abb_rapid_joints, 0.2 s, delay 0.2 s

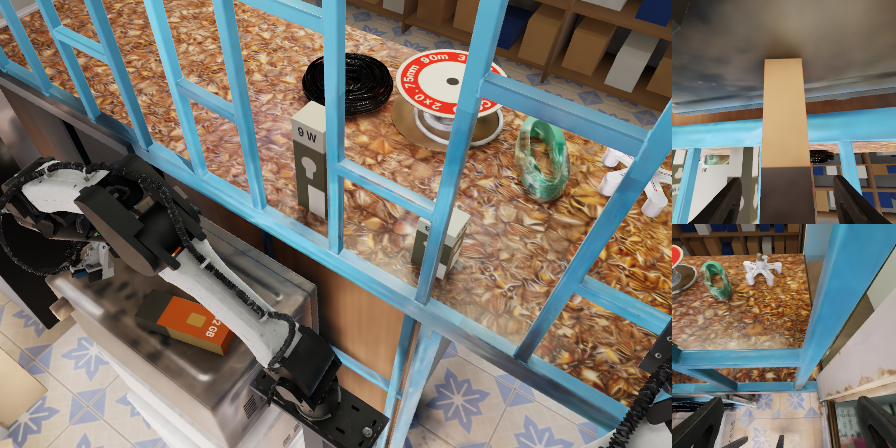R joints -42 39 65 -67 -33 -26, 188 -218 325, 83 -2 -55, -2 -100 0, 94. L joints 95 142 118 -83 41 -66, 73 599 70, 67 -15 -72, 22 97 1, 66. Camera -231 -22 828, 52 36 -78, 57 -82 0
T_ROB_R: MoveAbsJ [-42.4,39.2,64.9,-67.2,-33.3,-25.8], vmax, fine, tool0;
T_ROB_R: g_MoveTo 94.0;
T_ROB_L: MoveAbsJ [95.1,141.8,118.4,-82.6,41.2,-65.7], vmax, fine, tool0;
T_ROB_L: g_MoveTo 66.4;

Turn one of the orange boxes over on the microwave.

T_ROB_L: MoveAbsJ [92.5,143.2,112.2,-75.5,47.8,-67.0], vmax, fine, tool0;
T_ROB_L: g_MoveTo 65.7;
